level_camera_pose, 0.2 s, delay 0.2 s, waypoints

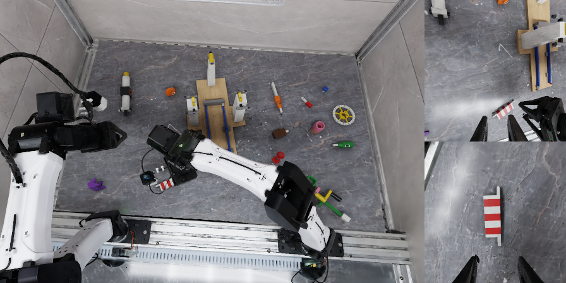R -101 757 166, -24 97 -8, -42 -3 91, 45. L -252 632 244, 37 85 36, 91 -41 2, 22. Camera 829, 1 94 34, 100 -1 0
R475689291476597492458497591045 L437658311537585536591459502022

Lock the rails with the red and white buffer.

R473692291476597490457499590046 L437658311537585537591460502020
